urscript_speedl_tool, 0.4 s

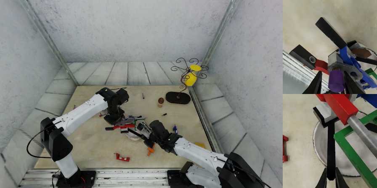R 9 708 261, -62 71 33, 47 0 88, 15. L -150 624 316, -1 100 -3, 59 3 81, 33. Camera 792, 0 75 66, 100 0 0

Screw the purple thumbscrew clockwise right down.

speedl(in_tool([-0.001, 0.004, 0.000, -0.01, 0.00, 0.01]), a=5) # right
rq_move(255) # right
speedl(in_tool([0.000, 0.001, 0.001, -0.04, 0.01, -0.35]), a=5) # left
rq_move(222) # left
